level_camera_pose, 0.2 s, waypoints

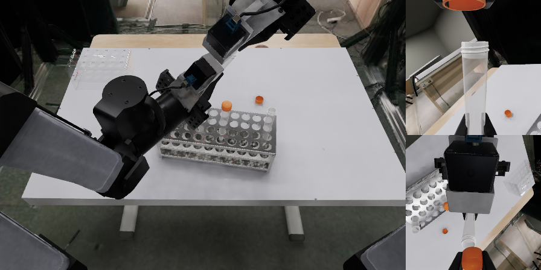R 52 251 355, -38 89 24, -70 -45 55, 20. L 20 348 386, 68 -6 73, 66 47 -59, 14. Camera 549, 0 81 59, 100 0 0
R513563339462589524430455555020 L505587346568494573566547441014

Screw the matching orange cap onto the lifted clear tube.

R513563339463590524430456556009 L505583346569492572567547442005
